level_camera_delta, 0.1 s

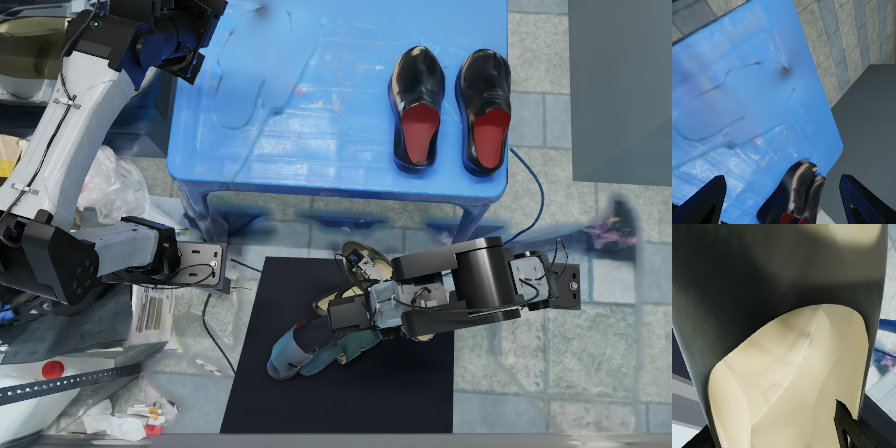R 111 1083 75, 13 97 20, 74 -23 64, 69. L -191 743 445, 24 80 54, 48 -58 65, 83. Camera 1455, 0 98 20, 100 0 0

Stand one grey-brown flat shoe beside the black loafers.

R470434509501510507459 L500500500500500500501
